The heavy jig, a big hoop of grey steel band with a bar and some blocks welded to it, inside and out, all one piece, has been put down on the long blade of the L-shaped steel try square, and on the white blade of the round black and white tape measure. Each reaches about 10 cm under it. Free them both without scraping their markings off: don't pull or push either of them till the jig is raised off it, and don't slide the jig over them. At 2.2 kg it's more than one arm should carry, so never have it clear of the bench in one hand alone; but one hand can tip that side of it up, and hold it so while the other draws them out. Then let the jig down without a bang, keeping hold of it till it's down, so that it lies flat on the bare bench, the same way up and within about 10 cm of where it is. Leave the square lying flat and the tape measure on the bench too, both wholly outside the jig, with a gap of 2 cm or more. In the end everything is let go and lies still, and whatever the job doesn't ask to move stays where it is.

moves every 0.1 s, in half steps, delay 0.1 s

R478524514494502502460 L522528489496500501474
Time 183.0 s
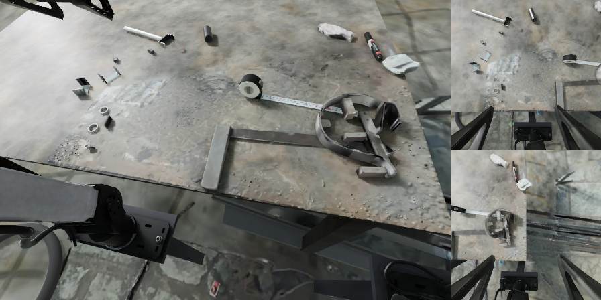C558 R603543309508588547598502479092 L436543346510588546597501478092

R455546527489504505460 L542554477493500500474
R428574544483510507465 L568586461488498501488
R415588553479516508483 L578594451488492501500
R409600555476520508491 L580602447487488502500
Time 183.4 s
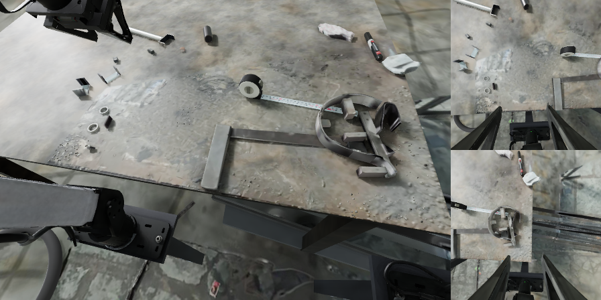C558 R594552314505591541598504480041 L446555342511591540596500473066

R412602556476524508500 L580606450485484503500
R412600556476526508500 L578608451485482503500
R410598557476526508500 L579608453487480502500
R406598558476524508500 L578610454488480504500
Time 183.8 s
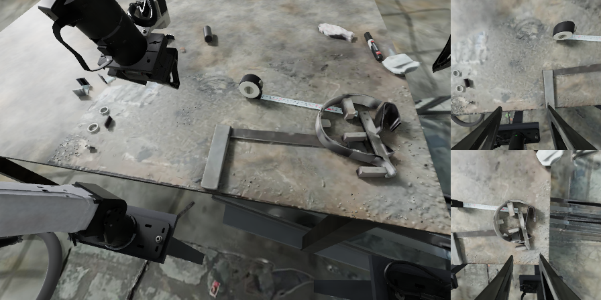C558 R577569324502596526596505474036 L462574333510595531596500471066

R404596559477524506500 L578614454484480504500
R403588564480522507500 L567602459486482505500
R402578573486520508500 L559588465488482504500
R410564567490518510500 L543564474492484503500
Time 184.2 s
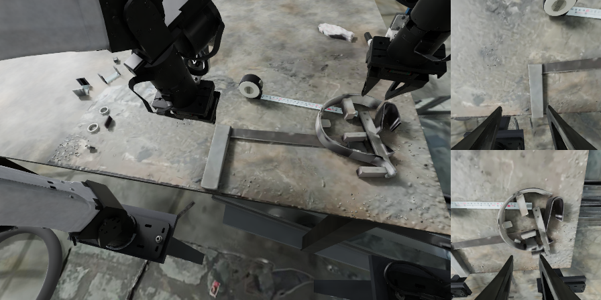C558 R562589332502600508594501465036 L476592325507597523597499474066

R414556559491516511500 L532550479494486502500
R431536547495512511500 L516528488497490502500
R439524539497510510500 L506512495498492501500
R459508525499506508500 L502504499
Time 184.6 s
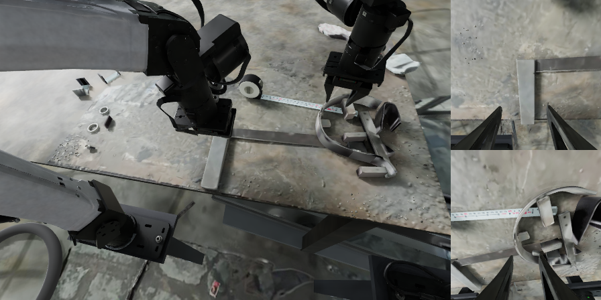C558 R551601340501600500591500458036 L481600322505598519598499479066

R471496518501504509500
R481492511502502506500
R484490512504500505500
R484490512
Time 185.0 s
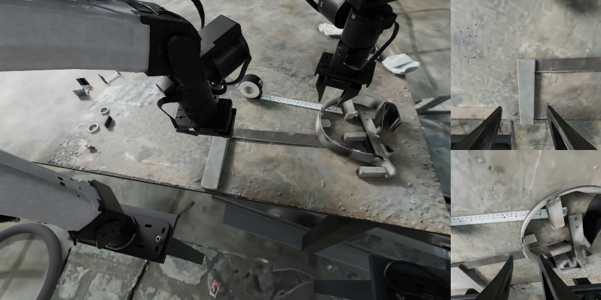C558 R549602342499600500590501456036 L481600322505598519598499480066

R483490510
R486494508
R491500501
R496502501
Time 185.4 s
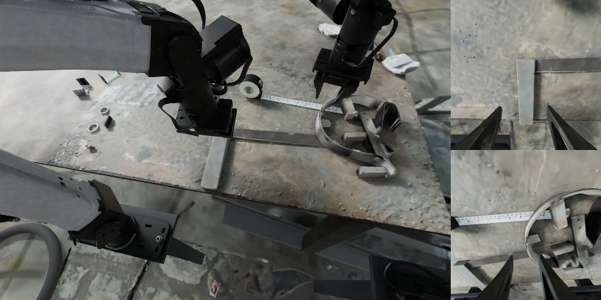C558 R547600343498600502590503457036 L482600322504598519598499481066

hold
hold
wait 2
R498522497
R496544491
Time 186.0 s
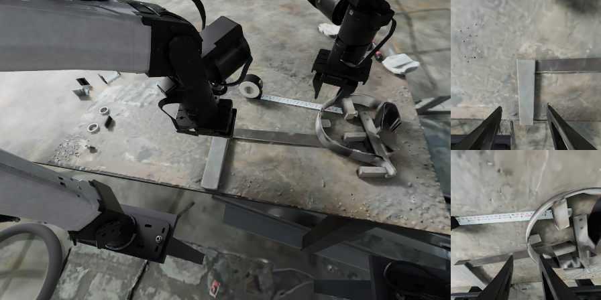C558 R547601343497600502590503457036 L482600322504598519598500481066

R497562485
R501570477493502497500
R504558482494502499500
R506552484493502497500
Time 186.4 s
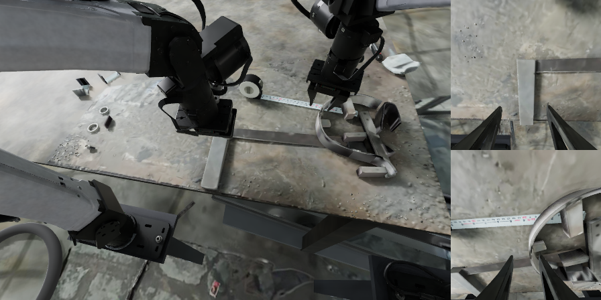C558 R546608343497600503590504457036 L481600322504598519598500481066

R507538485494500499500
R505530487
R507522485
R507518485
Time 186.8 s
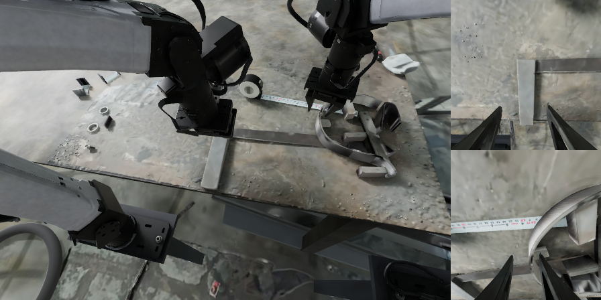C558 R546612343497600503590504456036 L481600322504598519598500481066

R508518487
R508516487
R508516487
R506512491
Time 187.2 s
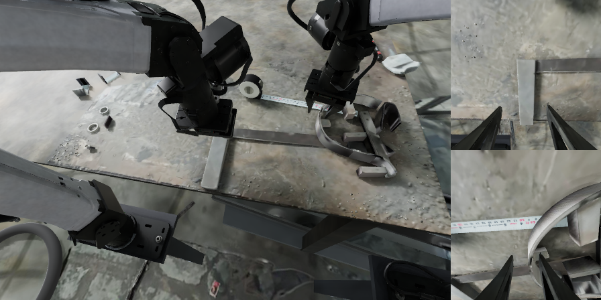C558 R546613342497600502590504456036 L481600322504598519598500481066

R505506496499500498464
R504502499499500498464
R503502500499500498487
R497500502501500502494
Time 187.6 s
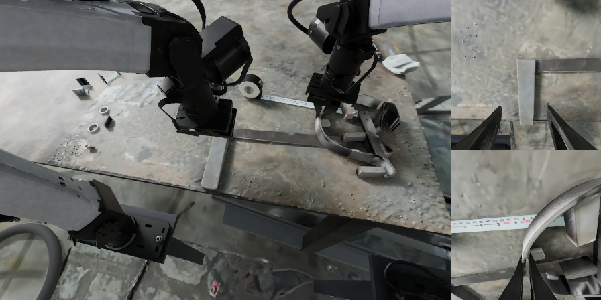C558 R547614341498600500590502457006 L481600322504598519598500481066

R497500502501502502494
R497500502501502502494
R498488501501502504494 L503526500
R498474501502502506494 L504552499500498500500
R500460500505502514494 L499568496
R500446500510500520494 L496568495498496504500
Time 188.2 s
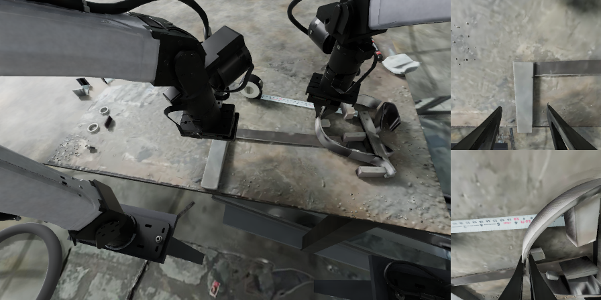C558 R547614341498600500590502457006 L483606323505598520598499480066

R500436497513500528494 L497552500
R504426495515500534494 L496538501
R506422495517502537494 L497522502
R508420497517502537494 L497514502
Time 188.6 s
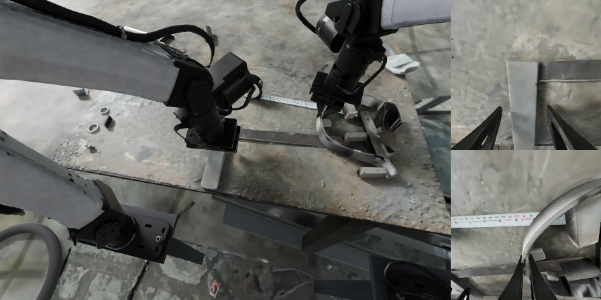C558 R547612340491600503590510458006 L483615322504598520598500481066

R506430498515502534494 L497506502
R503436498514500529494 L497504502
R499444498512500523494
R497450500510500520493
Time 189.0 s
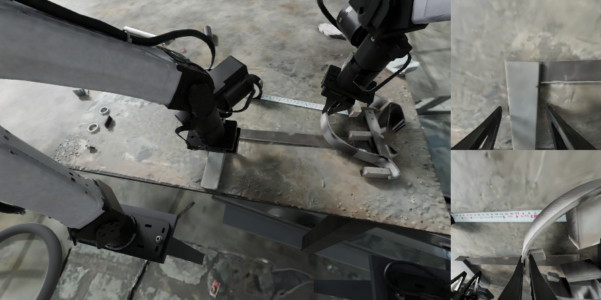C558 R549608340481598508588521458007 L483616322504598519598500481066

R496454501507500517493
R496452501507500517493
R496454501507500517493
R496456501508500514493
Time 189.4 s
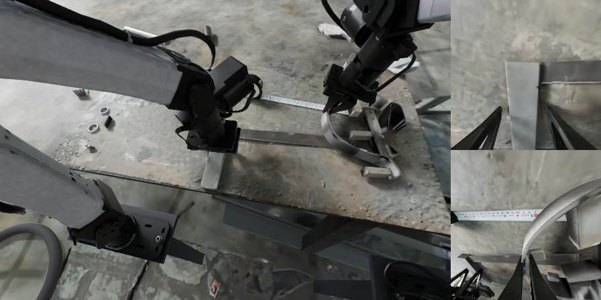C558 R549607340479597508588523458007 L483616322504598520598500481066

R494462502507500510493
R492472503505500506494
R491478504
R491480504
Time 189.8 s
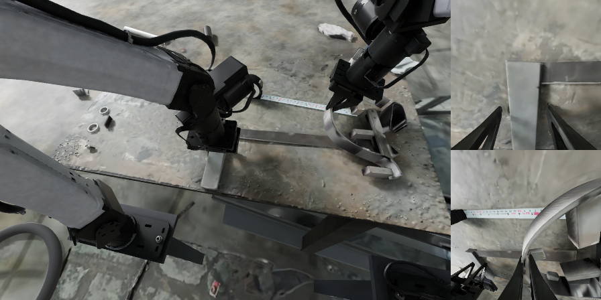C558 R550605339475596510587527458007 L483616322504598520598500482066

R489482505
R490482507
R490486507
R493488507
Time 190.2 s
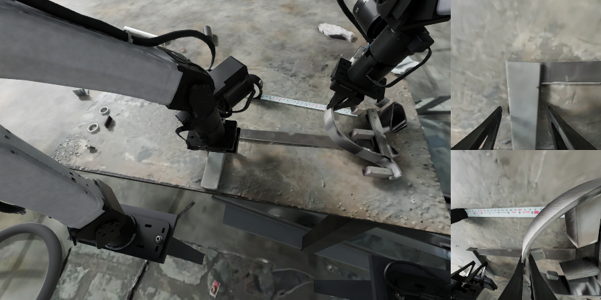C558 R550604339475596510587527458006 L483616322504598520598500482066

R493490507
R493490507
R493490507
R493490507
R495492506
R495494506
R496496505
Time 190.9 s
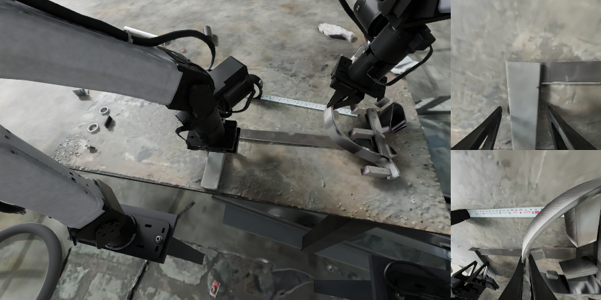C558 R550603339474596510586528457006 L483616322504598520598500482066

R495498504
R497498502
R497498502
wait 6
L500500500500500500460
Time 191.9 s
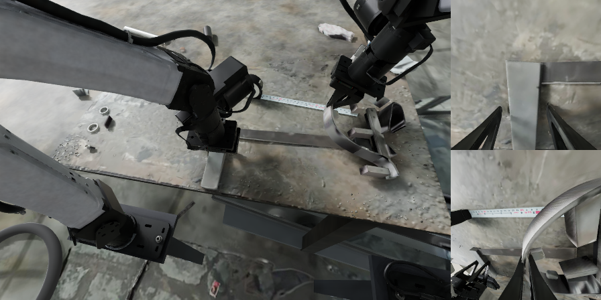C558 R549603340474596510586528457006 L483616322504598520598500482066

L500498500500500500460
L500498500500500500460
L500498500500500500460
L500498500500500500460
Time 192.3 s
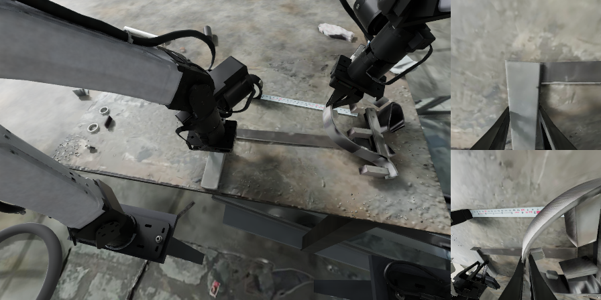C558 R549603340473596511586528457006 L483616322504598520598500482040

L500498500500500500460
L492492503
L482486506
L465482513
L446480521
L435480527
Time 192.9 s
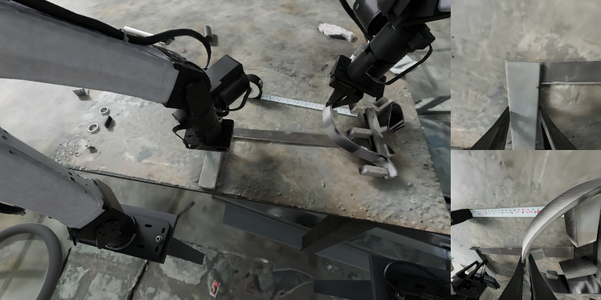C558 R549603340473596511586529457006 L480616323503598519599500483040

L435480529503504498490
L436480531506508498490
L439480532506510498490
L439480532506510498490
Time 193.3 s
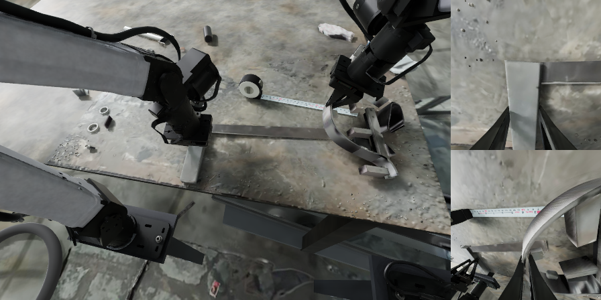C558 R549603340473596511586529457006 L467616327502598518599501486040

L437482533505510496490
L437482533505510496490
L439482532508512497490
L448486527508514497490
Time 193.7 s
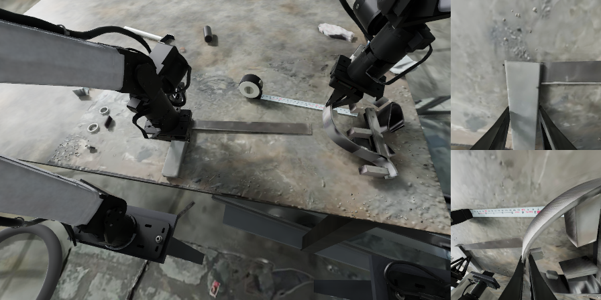C558 R549603340473596511586529457006 L456616331501599517599501487040

L456488524508514497490
L470492524508512497490
L477494519506510498490
L491492514506508498530
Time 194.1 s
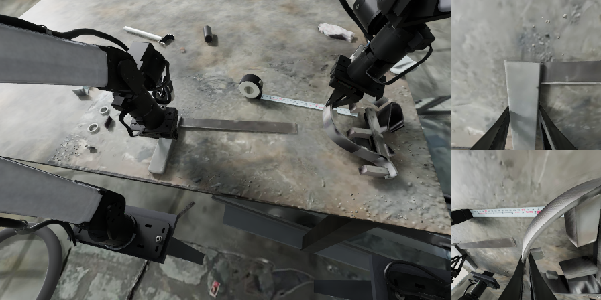C558 R549603340473596511586529457006 L448616334502598517599501485040

L495490511505508496530
L500466510505516496525
L503442510505524496500
L524406527510546493500
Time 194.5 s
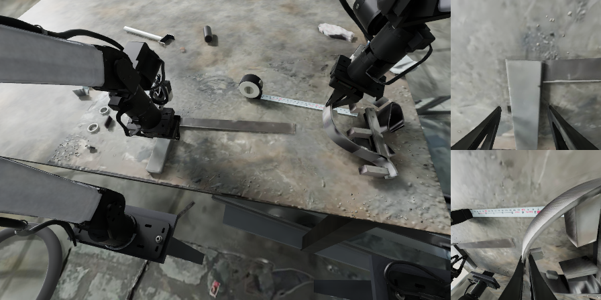C558 R549603340473596511586529457006 L446615333501599515598502481069

L545378552516562488500
L567392563517578486500
L582418562516588484500
L599452562509594486500
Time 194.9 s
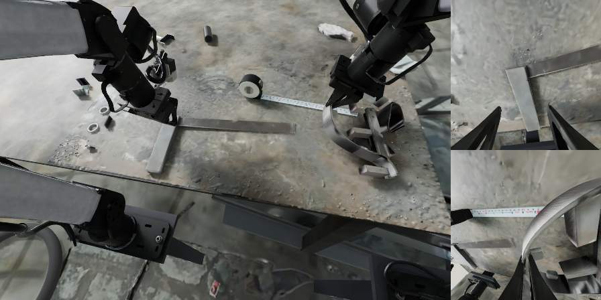C558 R549603340473596511586529457006 L450601339507598517590501456069

L610472561506598488500
L619480562506598488500
L623478565508596487500
L623478565507596485500
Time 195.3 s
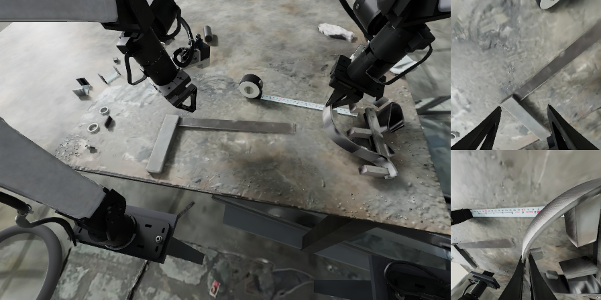C558 R549603340473596511586529457006 L465599349517598512561499421069

L623478565507596485500
L623480565508596484500
L626480565508598484500
L619482560507594483500
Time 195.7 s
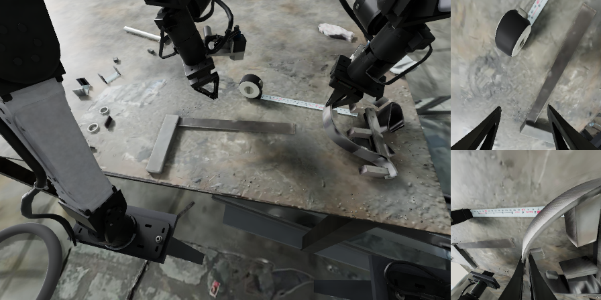C558 R549603340473596511586529457006 L482598359522598502520497402069

L614482556507588483500
L593484544507574483500
L580484536507560483500
L556484519506542484500
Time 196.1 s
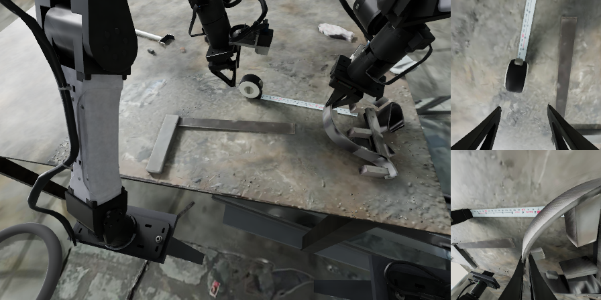C558 R549603340473596511586529457006 L496598368523597492481497402069

L539484509505526487500
L526484499503516488500
L523486498502510489500
L525488497500508490500
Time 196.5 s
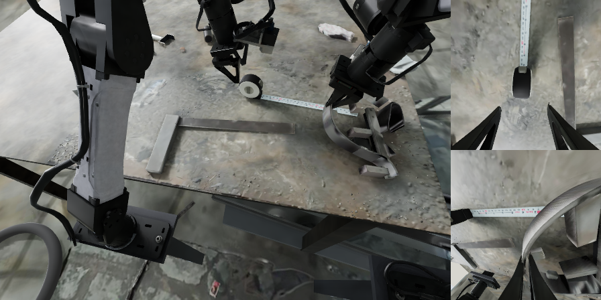C558 R549603340473596511586529457006 L498598370524597492470499405069

L524486495500508490500
L520488498500506490500
L512494496498504494500
L506498501
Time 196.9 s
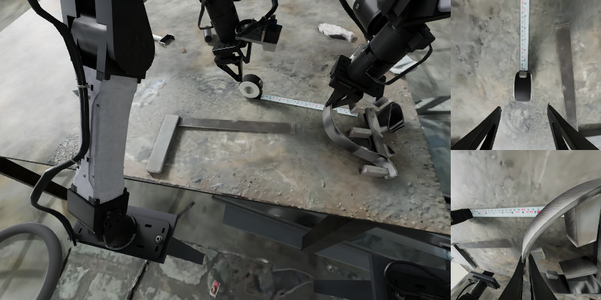C558 R549603340473596511586529457006 L501597370527596491467501406069

hold
hold
hold
hold
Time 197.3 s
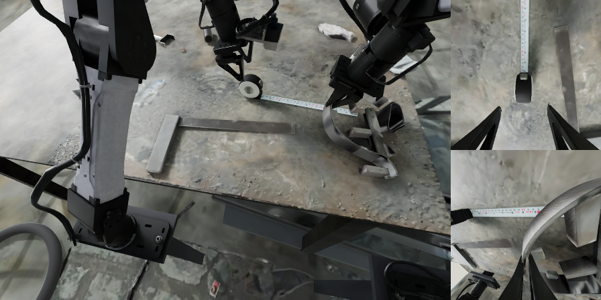C558 R549603340473596511586529457006 L502596370528595490466501406069

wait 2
L506526498
L516552496500504500500
L516572488
L512582479494504505500
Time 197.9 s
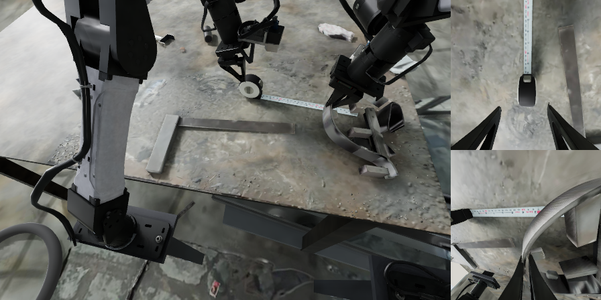C558 R549603340473596511586529457006 L504599371529595492465503406069

L505570479494502505500
L500556483495500504500
L498540487
L496530488495498504500
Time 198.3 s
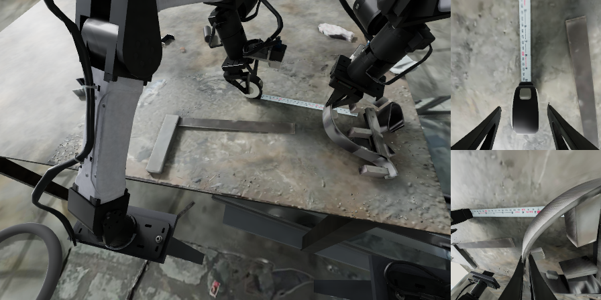C558 R549603340473596511586529457006 L505608370529595491464502407069

L495522486495498504500
L496520488495498504500
L496518488
L496518488
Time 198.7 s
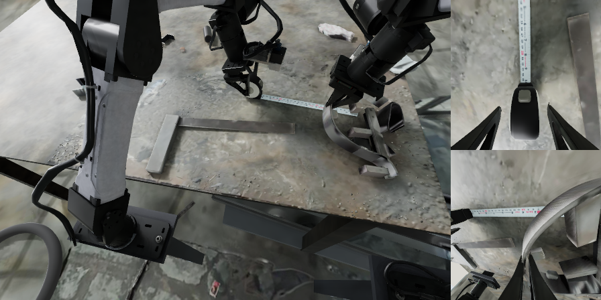C558 R549603340473596511586529457006 L505609370529595491464502407069

L496518488
L496514491
L496508495498498501460
L499504498498498501460
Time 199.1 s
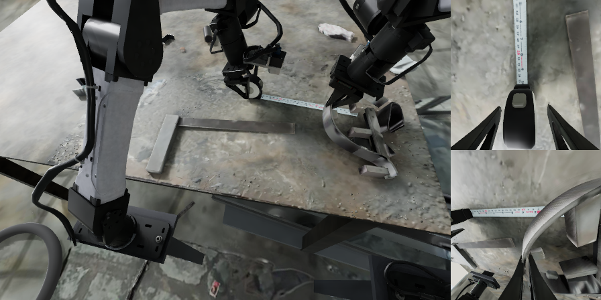C558 R549603340473596511586529457006 L505612368528595489464500407047

L499500498500498500460
L497500500500498500465
L497500500498500501465
L497500500500500503465
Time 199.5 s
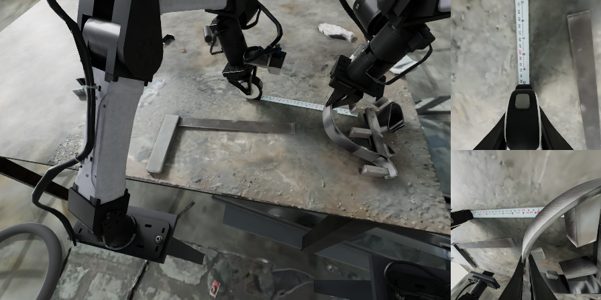C558 R549603340473596511586529457006 L505612368528595490464500407035

L490494503
L481486508
L458484518
L441482525
L420482536
L405480546
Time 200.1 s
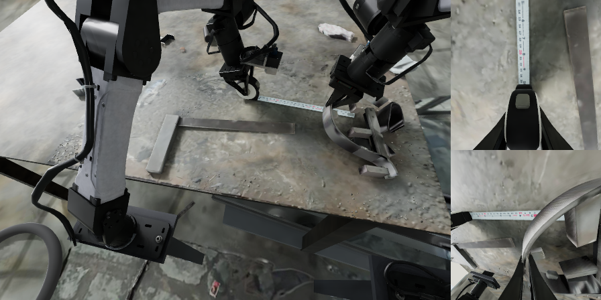C558 R549603340473596511586529457006 L502612369527595488464498407035

L401482547507502500490
L401482544507504500490
L408482539507506500490
L409482538507506500490
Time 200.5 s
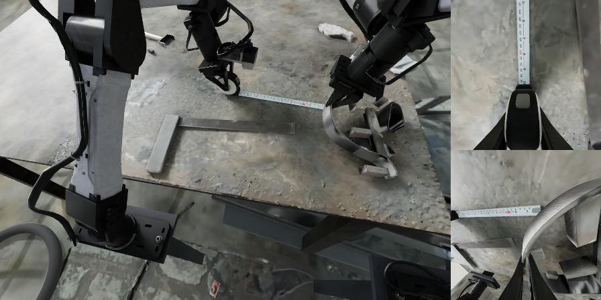C558 R549603340473596511586529457006 L487612375528595488466498406035

L422482536507506500490
L433484533509506499490
L452486532509506499490
L462488530509506499490
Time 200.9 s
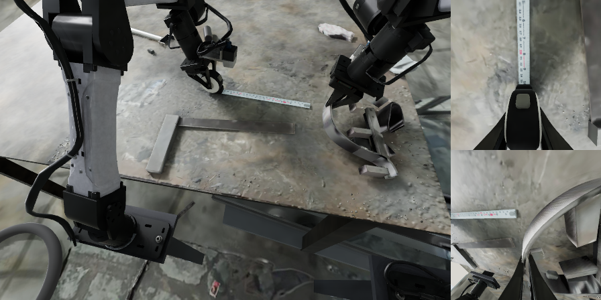C558 R549603340473596511586529457006 L476612378527595487466497406035

L476488525509506499490
L482488523507504500490
L485486521507502500490
L485486521506502498490
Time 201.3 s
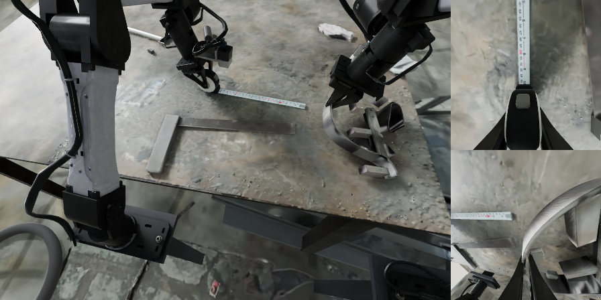C558 R549603340473596511586529457006 L474612379527595488465498407035

L485488521506502498490
L485486521507502500490
L488488518506500498490
L495488511
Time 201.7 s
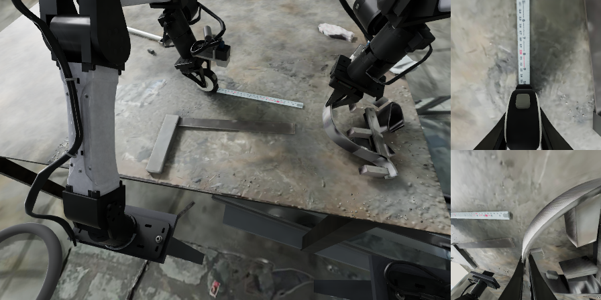C558 R549603340473596511586529457006 L472611380527596488464499407035

L500490507
L504492502
L504492502
L504494499
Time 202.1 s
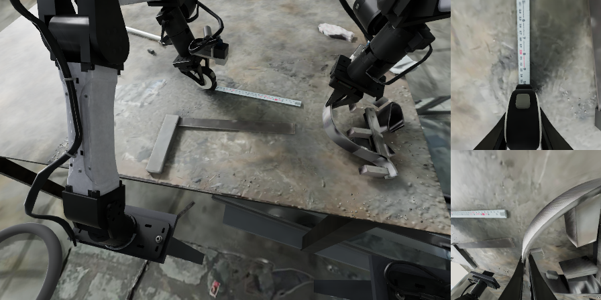C558 R549603340473596511586529457006 L472611381527596490464500407035

L504496499
L504496499
L504496499
L504496499
L504496499
L503496500
L503496500
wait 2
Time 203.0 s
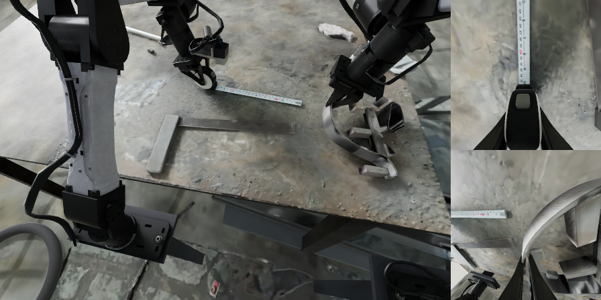C558 R549603340473596511586529458006 L472610381528596490464500407035

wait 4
R505506496500500497494 L500504500
R508512494498500494494 L500510500
R512522489495500489494 L500514500
R517530486493500483494 L500518497
R517540483491500477494 L499518496
R523550481487502472494 L499518491
R526558481485504469494 L497518490
R532566482483506466494 L497518490
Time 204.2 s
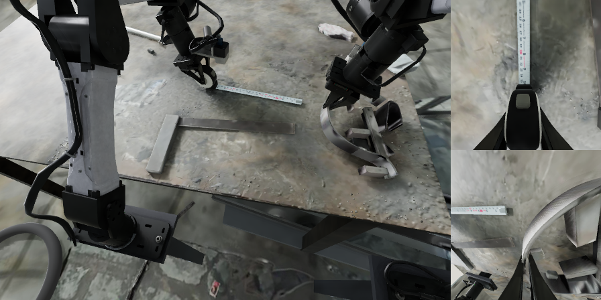C558 R547603339476597510588526460006 L472610382528596491464502407035

R534568485482508464494 L497516490497500502540
R536566489480510465494 L497514490497500502540
R537560493481512467494 L497510490497500502531
R537556493483512470494 L497506492
